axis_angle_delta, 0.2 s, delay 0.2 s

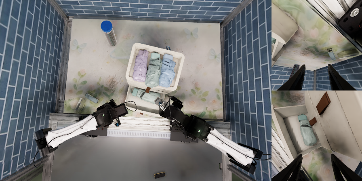R 149 -135 185, 50 31 -81, 79 -54 28, 71. L 118 195 124, 31 19 -93, -57 82 -2, 56. Camera 124 24 926, 11 1 -99, 5 -100 -1

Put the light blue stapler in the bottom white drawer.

right position: 1.4 -4.5 3.3; rotation: 0.35 -0.47 -0.81 11.0; gripper: 8.0
left position: 1.6 4.5 -0.3; rotation: -0.22 0.59 0.78 9.7; gripper: 6.1
